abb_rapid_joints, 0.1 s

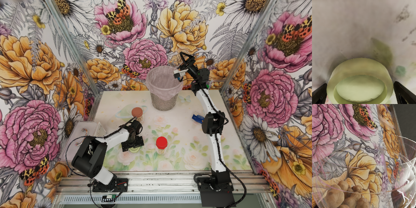R joints 8 148 146 38 -36 -89, 632 -121 444, 56 67 49, -59 -9 80, 80. L joints -27 92 48 -45 1 -43, 223 189 17, 2 -3 -100, 27 -96 3, 95. Camera -109 30 909, 62 1 -78, -1 -100 -1
T_ROB_R: MoveAbsJ [8.3,147.6,146.4,38.5,-36.1,-88.8], vmax, fine, tool0;
T_ROB_R: g_MoveTo 80.5;
T_ROB_L: MoveAbsJ [-26.8,91.8,48.0,-45.2,0.6,-43.0], vmax, fine, tool0;
T_ROB_L: g_MoveTo 94.6;

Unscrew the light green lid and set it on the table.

T_ROB_R: MoveAbsJ [8.5,147.0,145.8,39.2,-37.7,-119.7], vmax, fine, tool0;
T_ROB_R: g_MoveTo 64.9;
T_ROB_L: MoveAbsJ [-27.4,92.0,48.4,-47.3,0.0,-42.6], vmax, fine, tool0;
T_ROB_L: g_MoveTo 95.4;
